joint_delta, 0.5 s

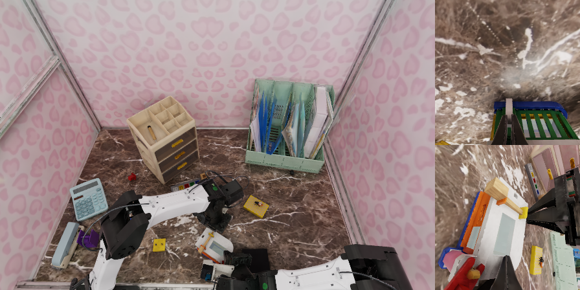R joints 92 67 18 -9 48 -13, 119 -77 76, 74 38 -56, 66 -20 73, 0. L joints -56 120 93 -61 2 -25, 217 -35 56, -2 -3 -100, -53 -85 3, 7. Camera -103 -57 912, 63 2 -77, 1 -100 -1

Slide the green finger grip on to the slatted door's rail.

R497507478474469503500 L454542569471482453493
